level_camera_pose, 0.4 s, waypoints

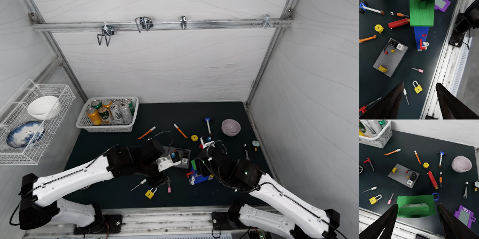R 104 638 332, -21 69 69, 95 -1 30, 74. L -63 675 280, 48 86 17, 33 0 -94, 60. Camera 879, 0 76 65, 100 1 0
R526659333479569569595499530074 L484669320548586517533500406060

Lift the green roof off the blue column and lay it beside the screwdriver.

R524662334477571567594500533074
